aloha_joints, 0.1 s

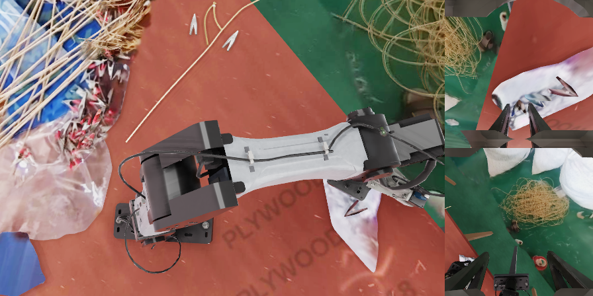R joints -14 76 99 -83 -7 -11, 276 -357 326, 51 -1 -86, -1 -100 0, 92. L joints -73 119 82 -55 0 45, 108 -49 20, 0 2 -100, -88 47 1, 30. Camera 2 -4 844, 17 23 -96, 5 -97 -23
[-1.278, 2.069, 1.432, -0.956, -0.005, 0.778, 0.33, -0.240, 1.332, 1.729, -1.446, -0.114, -0.198, 1.00]

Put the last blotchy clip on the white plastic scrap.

[-1.270, 1.988, 1.529, -1.079, -0.002, 0.771, 0.32, -0.240, 1.332, 1.729, -1.446, -0.114, -0.198, 1.00]
